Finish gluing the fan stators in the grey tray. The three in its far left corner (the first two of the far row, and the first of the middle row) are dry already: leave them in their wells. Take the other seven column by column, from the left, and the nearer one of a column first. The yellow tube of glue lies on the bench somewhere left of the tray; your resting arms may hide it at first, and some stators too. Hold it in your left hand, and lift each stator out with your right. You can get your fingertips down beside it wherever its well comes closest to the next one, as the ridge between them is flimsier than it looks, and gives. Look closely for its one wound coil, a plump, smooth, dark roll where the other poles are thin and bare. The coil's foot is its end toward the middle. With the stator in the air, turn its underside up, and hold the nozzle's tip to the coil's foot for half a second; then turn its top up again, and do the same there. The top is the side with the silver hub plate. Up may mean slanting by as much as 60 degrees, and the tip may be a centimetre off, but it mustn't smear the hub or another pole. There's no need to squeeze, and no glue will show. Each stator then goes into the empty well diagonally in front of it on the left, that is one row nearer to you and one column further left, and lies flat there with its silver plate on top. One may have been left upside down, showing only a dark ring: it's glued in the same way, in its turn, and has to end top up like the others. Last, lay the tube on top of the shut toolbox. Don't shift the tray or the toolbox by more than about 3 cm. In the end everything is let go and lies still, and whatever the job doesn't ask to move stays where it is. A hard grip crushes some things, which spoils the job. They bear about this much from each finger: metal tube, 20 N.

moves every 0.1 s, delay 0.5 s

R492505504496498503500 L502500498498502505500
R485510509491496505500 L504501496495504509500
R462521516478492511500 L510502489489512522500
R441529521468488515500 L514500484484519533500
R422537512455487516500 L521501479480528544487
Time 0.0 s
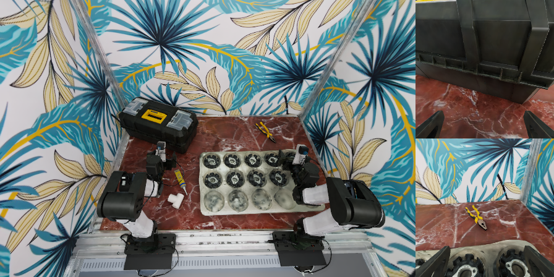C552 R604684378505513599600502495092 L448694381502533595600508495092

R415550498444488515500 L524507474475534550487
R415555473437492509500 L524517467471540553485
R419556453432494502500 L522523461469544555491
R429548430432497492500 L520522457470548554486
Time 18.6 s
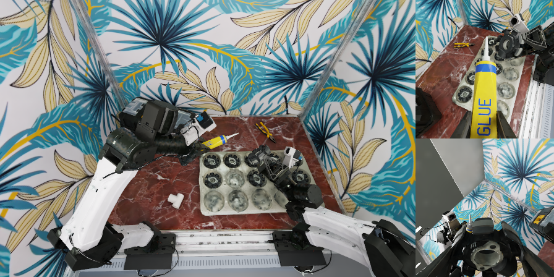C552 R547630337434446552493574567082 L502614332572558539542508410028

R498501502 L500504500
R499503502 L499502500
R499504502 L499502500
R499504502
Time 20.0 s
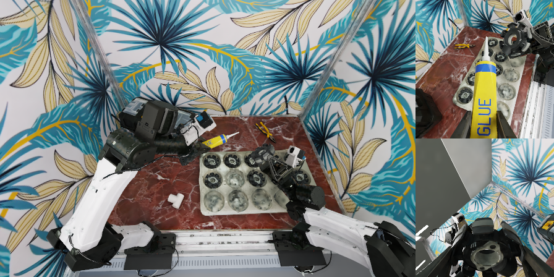C552 R548627336436442550490571570082 L502614332572558539542508410028

L526543516489505509500
L530543513490507509500
L530535509493508507500
L523517499498507503500
L518503494501507500500
L511497496502505499500
L507497500502503499500
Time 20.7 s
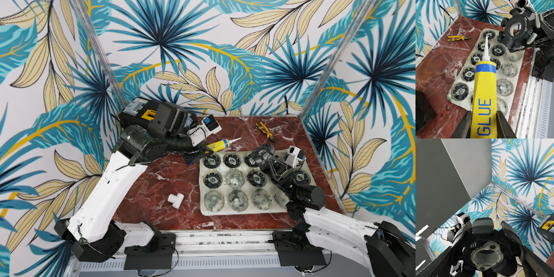C552 R548627336436442550490571570082 L507626336567568529539501408028

L505497502
L505497502
L505497502
L505497502
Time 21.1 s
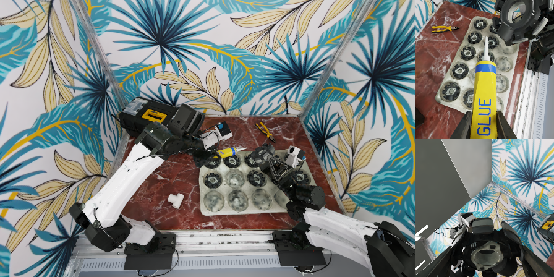C552 R548627336436442550490571570082 L512631334567571522533498406028

L505497502
L505496502
L503496501
L502496500
L500497500
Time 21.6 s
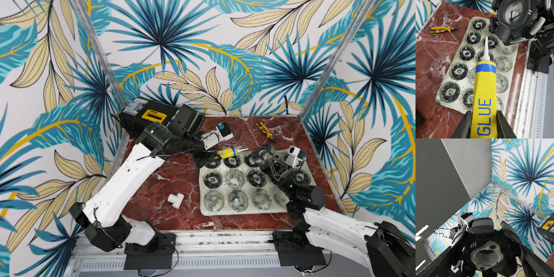C552 R548627336436442550490571570082 L512631334567571522532499405028

L500498499
hold
hold
hold
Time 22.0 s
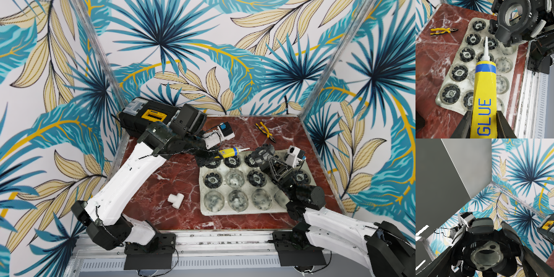C552 R548627336436442550490571570082 L513631335567571522532500405028

L502499495500501499500
L504498491500503499500
L506498488500504499500
L506498487500504499500
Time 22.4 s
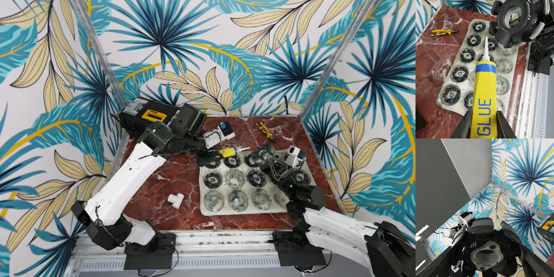C552 R548627336436442550490571570082 L514630335567570522531500405028

L504498491
L501498495
L499498498
L498498499
L498498499
L498498499
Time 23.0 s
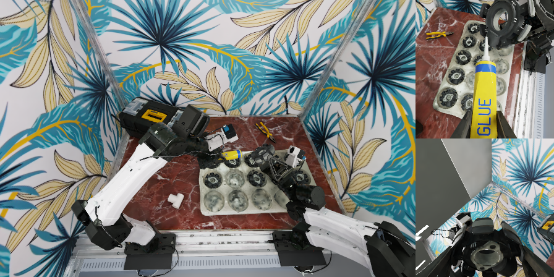C552 R548627336436442550490571570082 L516630332569570519527500404028

L498499499
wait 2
L500502500
L500503501
L500503501
L500503501
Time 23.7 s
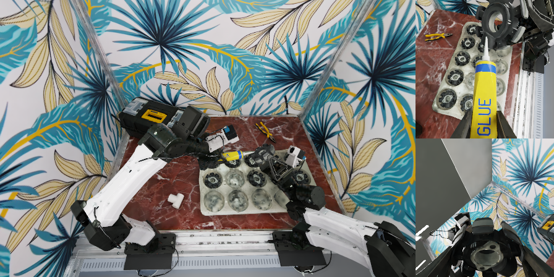C552 R548627336436442550490571570082 L516629331569569519526500403028

L500503501
L500503500
L491503502
L481502504
R498504505495501496490 L468502503496498498500
R497508510490502493490 L457502499493496496500
R492522523476505483490 L471506485484490491500
R487537535463507473490 L491509472475485486500
R486558545450510462490 L512512464466479481500
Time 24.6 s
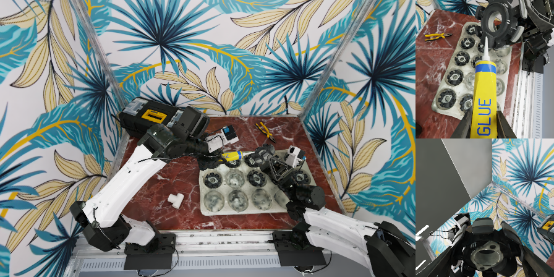C552 R548627336436442550490571570082 L515630332570569519527499404028

R487581550439512453490 L522509466462472477500
R492599545432512445490 L527506471460467474500
R499609536428512439490 L527502476459463473500
R511608521427511434490 L526500482459459473500
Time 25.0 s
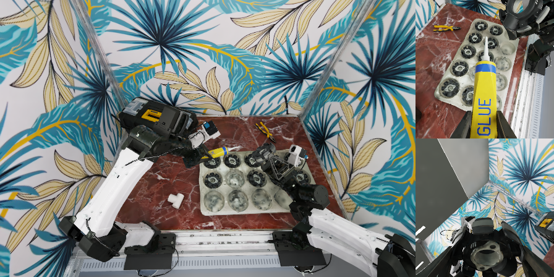C552 R548624337433451556496577563082 L504632331571567520538486409028

R522603507427509432490 L526499486458457474500
R534596491428506430490 L528500489458456473500
R544586477430503429490 L529502493458454473500
R548570468437500436490 L535508499463459474500
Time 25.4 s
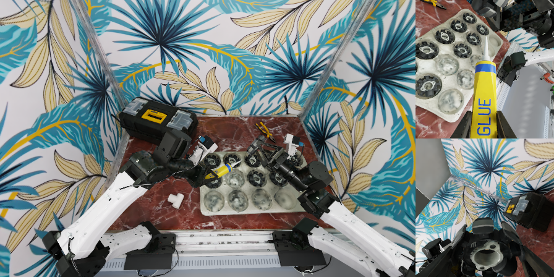C552 R544632348430493571523592532082 L509639317579560513549450429028

R550556461444497443490 L539511505468464475500
R546539459458497458490 L542513516478473479500
R540522459472497472490 L544512520487482482500
R532509466483498482490 L541501524495488485500
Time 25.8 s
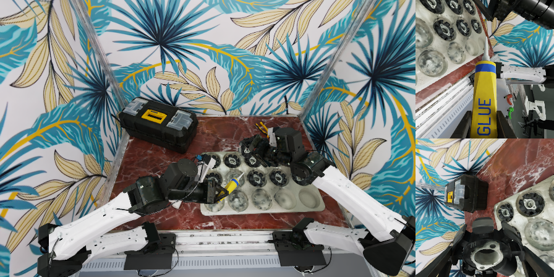C552 R543653357450564558568571480082 L518644305585550515552419473028

R523504476489499488490 L537492525499491487500
R517504483492500491490 L527484523502492490500
R515504486493500492490 L519481521503493492500
R514504487494500492490 L511479515503494493500
